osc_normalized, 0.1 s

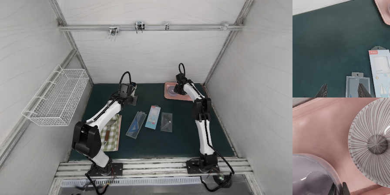R 597 -261 64, 47 -15 -87, -47 -88 -9, 7. L 419 140 197, 66 -24 -72, -34 -94 -1, 40. Camera -136 63 877, 64 -2 -77, -2 -100 0

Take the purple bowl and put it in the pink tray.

[0.000, 0.000, 0.000, 0.000, 0.000, 0.000, 0.98, 0.000, 0.000, 0.000, 0.000, 0.000, 0.000, 0.10]
